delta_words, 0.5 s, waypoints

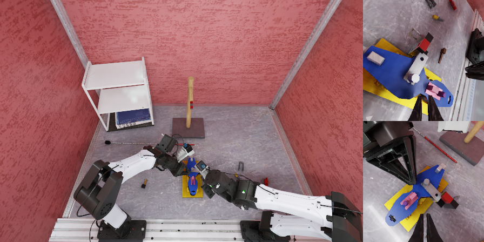R 103 770 302, -42 70 58, 73 -13 67, 4. L 33 800 343, 72 69 -8, 42 -51 -75, 8. Camera 901, 1 77 63, 100 -1 0

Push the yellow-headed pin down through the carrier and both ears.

R right 62 down 11 away 21 tipnear 13 cw 2 tipright 23 open 24 L right 6 down 4 away 3 tipright 4 open 1
